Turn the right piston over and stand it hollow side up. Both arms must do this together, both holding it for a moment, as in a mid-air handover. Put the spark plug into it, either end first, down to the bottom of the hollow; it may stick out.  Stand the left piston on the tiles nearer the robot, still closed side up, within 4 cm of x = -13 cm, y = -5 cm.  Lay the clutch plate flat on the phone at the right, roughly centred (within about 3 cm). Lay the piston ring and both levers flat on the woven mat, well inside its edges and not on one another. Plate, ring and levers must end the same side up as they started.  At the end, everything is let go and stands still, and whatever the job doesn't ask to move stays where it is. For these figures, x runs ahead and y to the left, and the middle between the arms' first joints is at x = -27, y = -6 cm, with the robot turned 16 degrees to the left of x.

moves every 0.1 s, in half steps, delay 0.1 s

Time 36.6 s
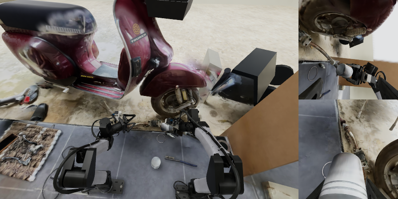C547 R528679357425553540529473592058 L484671362587505548505400502085

R426426475484498567490 L582510471477530483500
R446440472482496555490 L565508482479524487500
R464454474483496539490 L540502493485514491500
R474460476486496527490 L526498502492510495500
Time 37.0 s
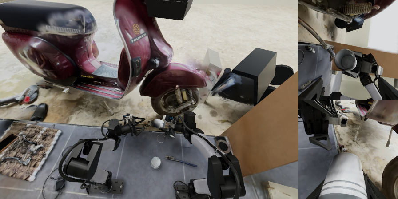C547 R519674357415532541538484591058 L496673356594503533498401512085

R481462479491494519490 L513494511498504496500
R485460483499494516490 L507492514
R489462485503494512490 L505492516
R491466485505494510490 L503492516
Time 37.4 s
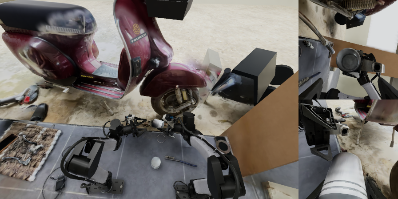C547 R518673356413529540539492591058 L497673356595502531497401515085

R491466485507494508490 L503492516
R491466485507492508490 L503492516
R493464484506492506490 L503492516
R493464486508492505490 L503492516
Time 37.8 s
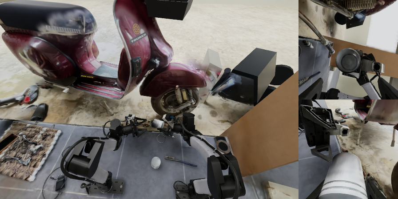C547 R517673356413529540540493592058 L497673356595502531497401515085

R493464486508492505490 L503492516
R493462488510494505490 L503492516
R493462488510494505490 L503496512
R493462488510494505490 L501498508
